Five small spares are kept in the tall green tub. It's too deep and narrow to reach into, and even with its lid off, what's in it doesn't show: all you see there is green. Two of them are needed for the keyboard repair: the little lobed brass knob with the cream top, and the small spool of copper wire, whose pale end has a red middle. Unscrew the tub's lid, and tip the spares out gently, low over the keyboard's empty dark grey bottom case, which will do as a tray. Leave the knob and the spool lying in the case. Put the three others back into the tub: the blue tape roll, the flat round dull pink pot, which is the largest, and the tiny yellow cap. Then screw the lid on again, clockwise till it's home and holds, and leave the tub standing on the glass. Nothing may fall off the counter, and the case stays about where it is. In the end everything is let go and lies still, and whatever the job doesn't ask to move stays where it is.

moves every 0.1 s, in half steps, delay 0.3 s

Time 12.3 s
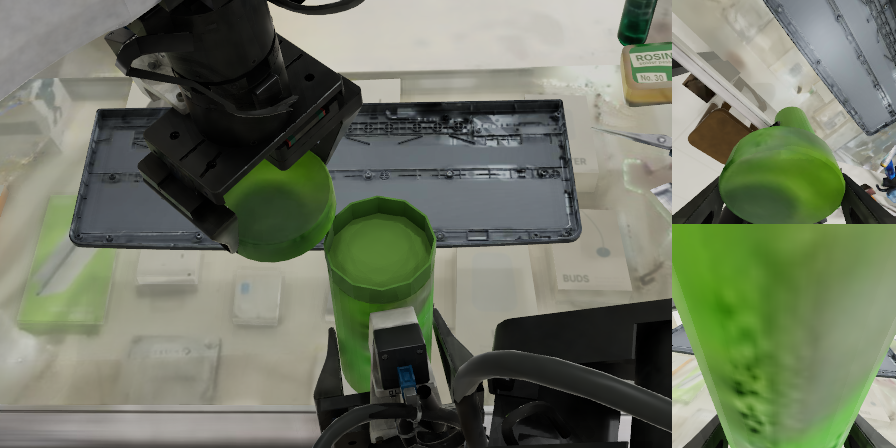C555 R498661337486506599599499514072 L478626342506600507571491569078

R500476500501500508490 L431530514510542503490
R500470500501500508490 L437540508506540504490
R502462500503500510490 L456554501504540506490
R504462500503500510490 L476564498504540504490
R506462500503500510490 L486568495502538504490
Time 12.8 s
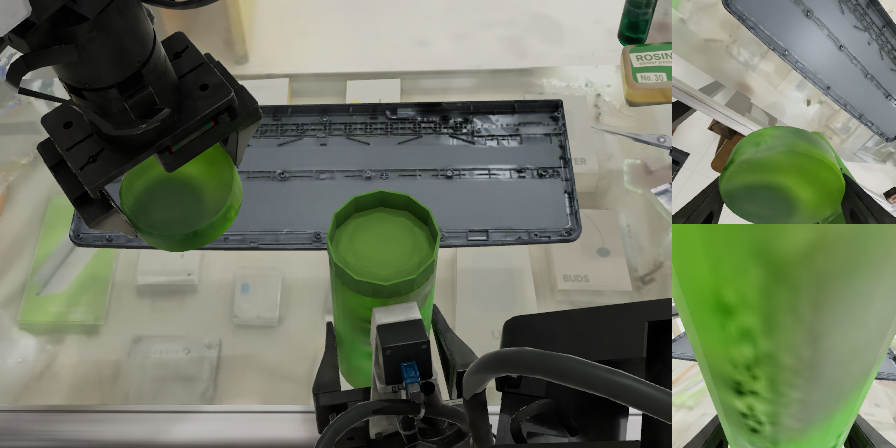C555 R497657337486504599599504514072 L462632346506599510583489554078

R510458505500500502490 L488572493500536506490
R513458509499498492490 L492572494500536504490
R515456513499498490490 L494570494500534504490
R519472521499496484490 L495574492494536508490
R526492534496494476490 L494580494489538509490
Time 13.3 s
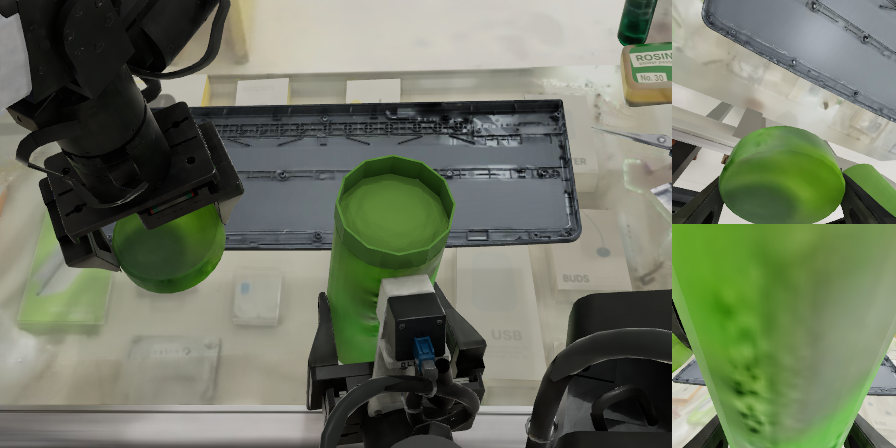C555 R497647337486502599599509514072 L460648347506599510593491535078

R524508532496494472490 L494576494487534511490
R524508536496490472490 L495572492485538511490
R524508538494488466490 L496566494487542509490
R529510544494488462490 L496556496490532507490
R527504544494486464490 L495546492490522505490
